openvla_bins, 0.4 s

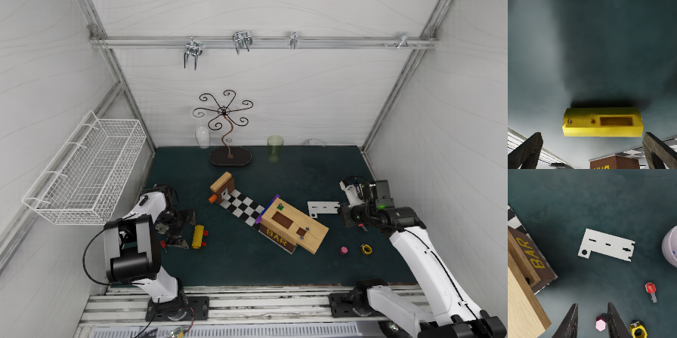R 315 146 792, -17 12 98, 96 -20 19, 27. L -250 253 873, 31 66 68, 11 -74 67, 94. Camera 887, 1 -65 -76

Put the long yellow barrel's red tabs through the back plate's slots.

128 128 128 128 128 128 76 128 128 128 128 129 129 255
